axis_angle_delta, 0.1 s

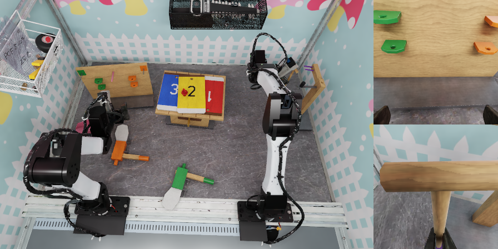R 534 -434 129, 23 -88 -42, -96 -28 6, 8. L 397 313 104, 93 4 -36, 8 -99 8, 96. Camera -139 -19 922, 48 2 -87, 4 -100 0

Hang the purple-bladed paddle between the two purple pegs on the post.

right position: -0.3 -1.4 2.6; rotation: -0.49 -0.81 -0.34 4.4; gripper: 0.0
left position: 0.0 0.0 0.0
